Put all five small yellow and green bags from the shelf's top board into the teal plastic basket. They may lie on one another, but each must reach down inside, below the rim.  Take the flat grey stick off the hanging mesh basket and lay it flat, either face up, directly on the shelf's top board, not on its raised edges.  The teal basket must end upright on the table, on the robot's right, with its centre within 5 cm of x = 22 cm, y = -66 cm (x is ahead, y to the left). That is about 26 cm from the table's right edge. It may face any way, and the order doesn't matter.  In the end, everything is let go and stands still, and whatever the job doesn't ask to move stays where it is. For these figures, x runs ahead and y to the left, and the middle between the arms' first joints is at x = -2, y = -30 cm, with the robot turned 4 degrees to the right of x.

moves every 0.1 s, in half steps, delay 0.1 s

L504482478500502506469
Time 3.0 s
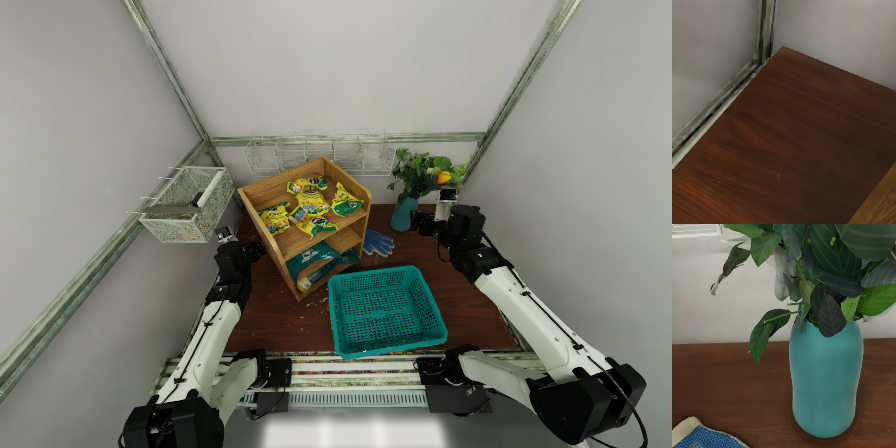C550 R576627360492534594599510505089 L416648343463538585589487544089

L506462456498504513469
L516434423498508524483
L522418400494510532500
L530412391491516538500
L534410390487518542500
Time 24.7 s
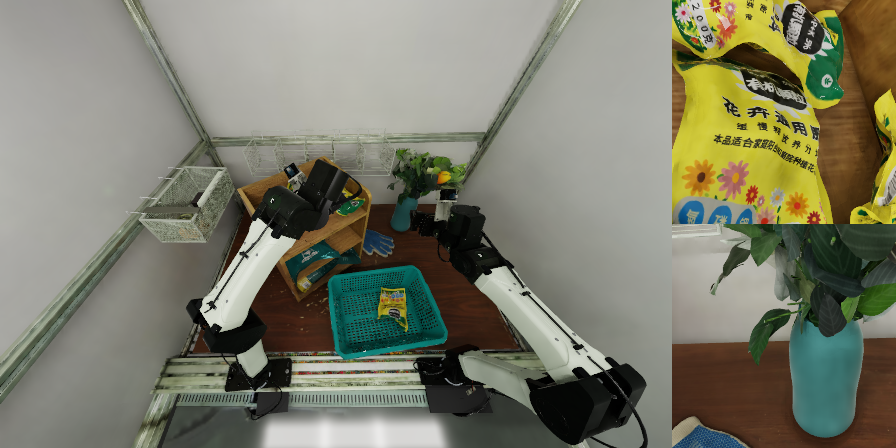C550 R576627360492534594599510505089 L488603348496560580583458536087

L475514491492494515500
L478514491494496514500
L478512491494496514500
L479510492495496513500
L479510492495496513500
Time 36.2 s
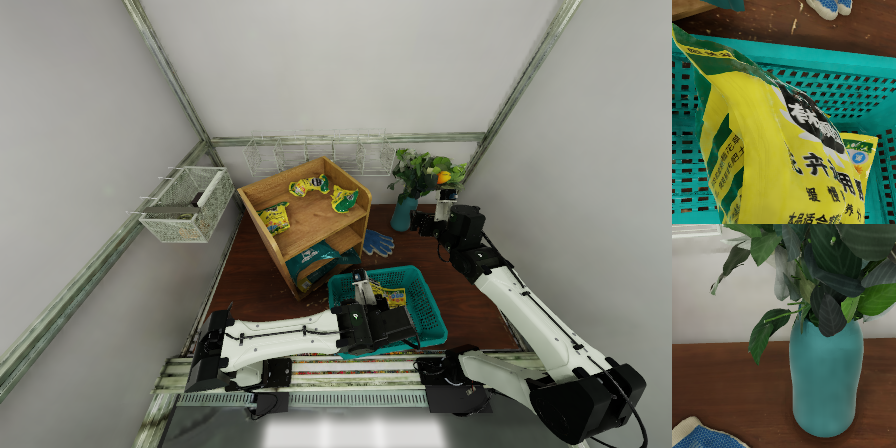C550 R576627360492534594599510505089 L528657298523572566593465506029

L510560493496494490490
L510562496498494489490
L506572497498494491490
L506560497498494491490
L506550500498494491490
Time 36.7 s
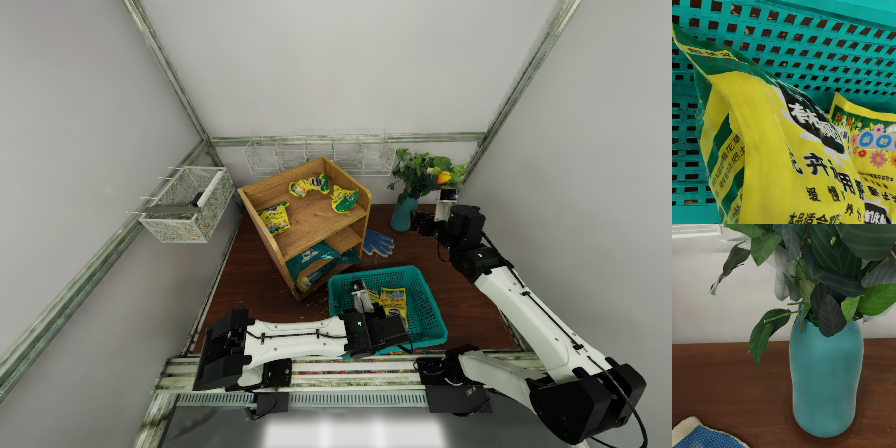C550 R576627360492534594599510505089 L528672297521575563593465509028

L506538500500494489490
L503536503500494492490
L498534504500496494490
L498528504500496494490
L497522506502496493490
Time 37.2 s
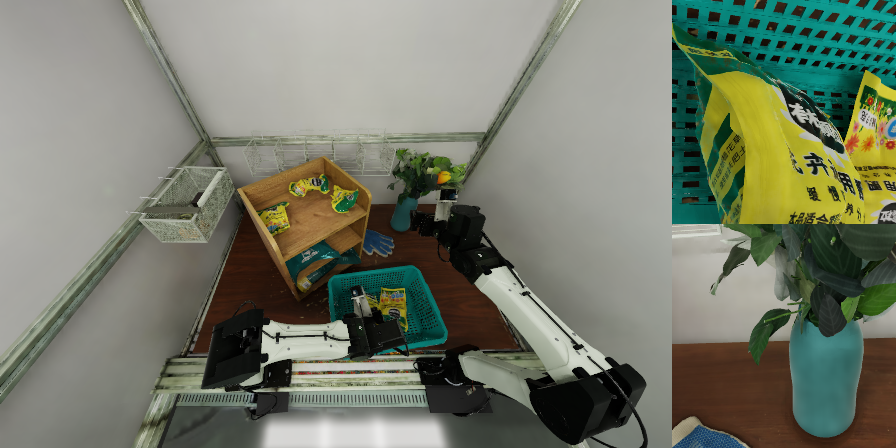C550 R576627360492534594599510505089 L528681296522575562593464510028

L497518506502494496490
L497518506502496496490
L495518507
L493518507
L493512507
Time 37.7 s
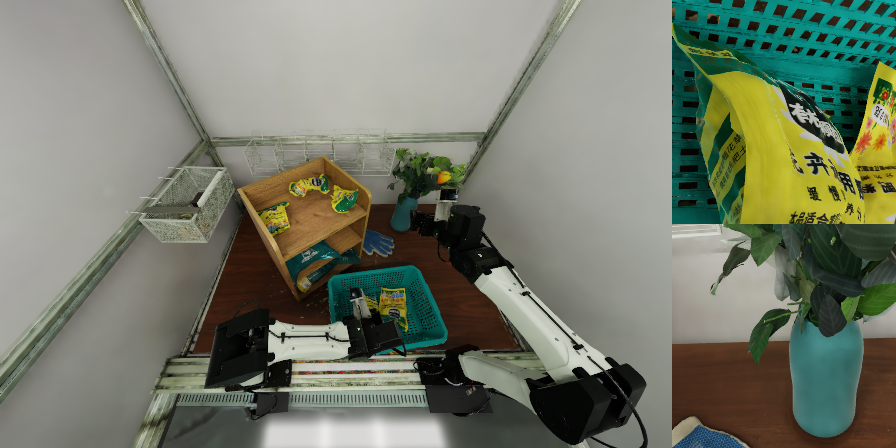C550 R576627360492534594599510505089 L529685296524575562592462511028

L496508504
L494502503
L493502504
L491502502
L491502502
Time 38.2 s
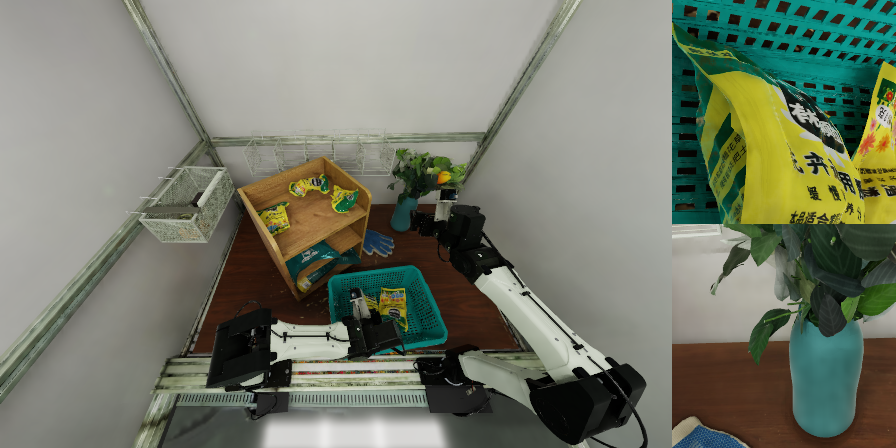C550 R576627360492534594599510505089 L529686296524575562592461511028

L491502502
L491502502
L491502502
L493500504
L494498503
L497496503
L496496504
L497496503
L497496503
L498496504
L498496504
L498496504
L498496504
L498496504
L497496503
L497496503
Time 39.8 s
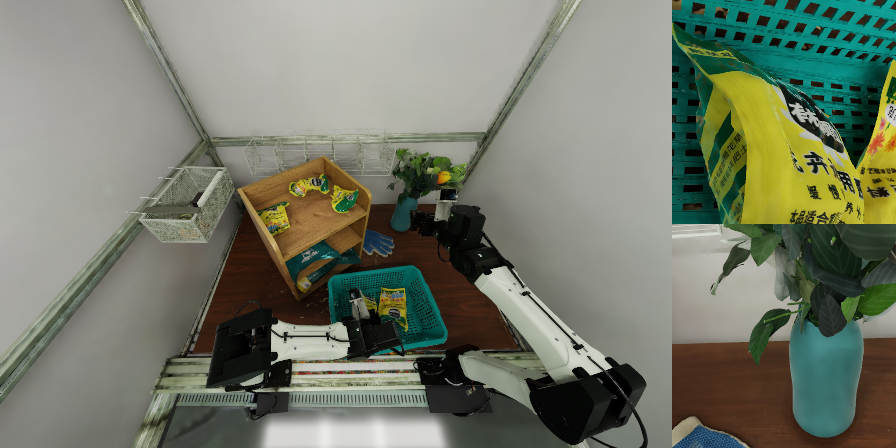C550 R576627360492534594599510505089 L528687296524575562592462511027

L497496503
L497496503
L497496503
L497496503
L498496504503498500540
L500496503501498501540
L499496501500498500540
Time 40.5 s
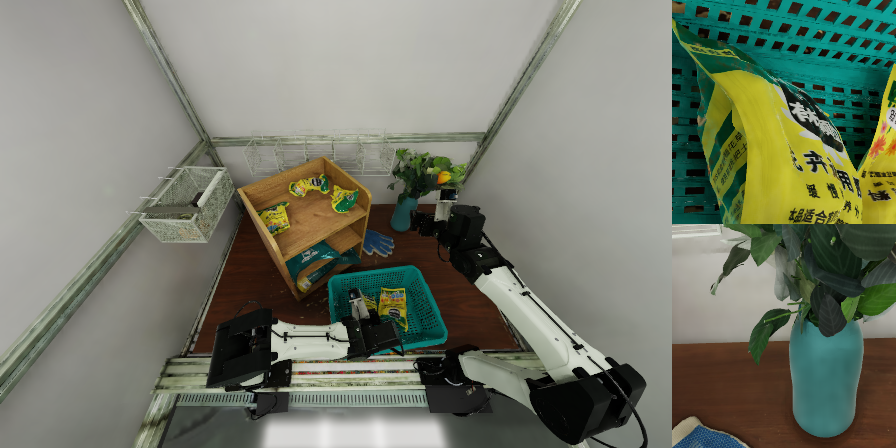C550 R576627360492534594599510505089 L528687297523574563592462512049

L500498500500500500523
L501498499499500501519
L501498499499500501508
L502500496
hold
